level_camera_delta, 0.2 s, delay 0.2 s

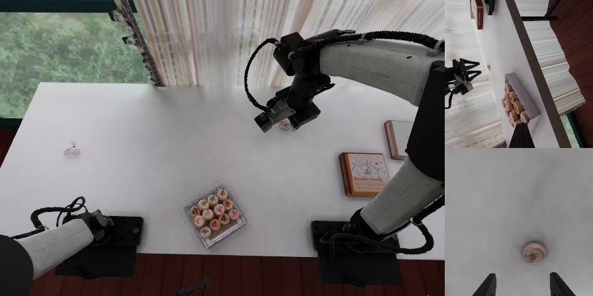R 179 558 329, 1 100 -2, -47 3 88, 48. L -41 550 -65, 60 46 65, -32 89 -33, 0. Camera 614, -1 91 41, 100 1 0

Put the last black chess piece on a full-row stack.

R502516515503493502501 L500500500500500500500
